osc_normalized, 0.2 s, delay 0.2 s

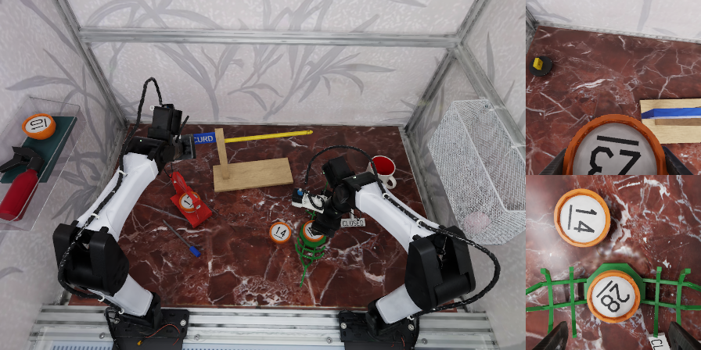R 274 -155 106, 10 29 -95, 95 -31 1, 83. L 431 257 241, 67 9 -74, 14 -99 0, 68. Camera -146 6 945, 57 0 -82, 2 -100 1

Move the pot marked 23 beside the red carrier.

[0.000, 0.000, 0.000, 0.000, 0.000, 0.000, -0.75, -0.064, -0.126, 0.006, -0.001, -0.006, -0.014, -0.20]
